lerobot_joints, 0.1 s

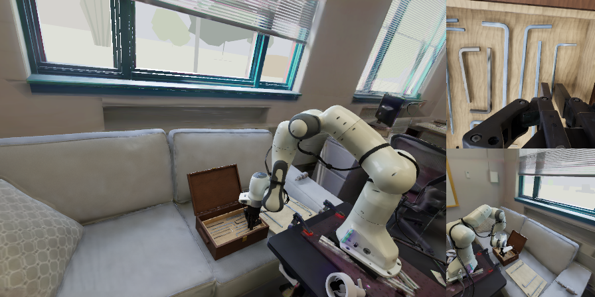R joints 16 65 -3 -118 -25 181 -52, 415 134 94, -7 -4 -100, -100 -2 7, 9. Camera -196 864 991, 73 -53 -43, -52 -84 16
{"j1.pos": 16.3, "j2.pos": 65.4, "j3.pos": -2.7, "j4.pos": -118.1, "j5.pos": -24.7, "j6.pos": 180.6, "j7.pos": -52.4, "grip.pos": 11}

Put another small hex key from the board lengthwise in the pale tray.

{"j1.pos": 13.4, "j2.pos": 57.2, "j3.pos": -1.3, "j4.pos": -123.8, "j5.pos": -22.9, "j6.pos": 176.9, "j7.pos": -49.0, "grip.pos": 10}
